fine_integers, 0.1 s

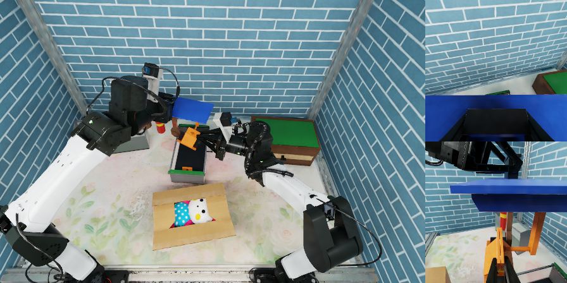R 347 -27 325, 28 96 3, 96 -28 0, 6. L 401 80 429, 90 -26 -35, -28 -96 0, 56. Camera -132 -48 875, 64 -2 -77, -1 -100 2
34702,-2713,32482,-13954,-10398,-14317,554,40081,8030,42861,24268,-3431,16875,5596

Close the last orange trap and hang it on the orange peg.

34858,-2720,32257,-14032,-10381,-14206,0,40077,8024,42865,24273,-3428,16858,1443
